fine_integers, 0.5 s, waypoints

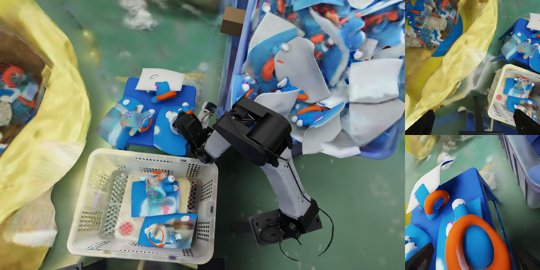R 419 -153 481, 77 -8 -63, -46 -76 -46, 94. L 274 380 877, 44 0 -90, 3 -100 1, 95. Camera 53 -8 1300, 34 -19 -92, -24 -96 11
41871,-15332,48074,-24672,9706,-12111,9419,27400,38035,87676,30557,433,7167,9460

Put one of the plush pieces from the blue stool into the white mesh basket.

41871,-15332,48074,-24670,9706,-12112,2719,27408,38040,87688,30556,432,7178,9460
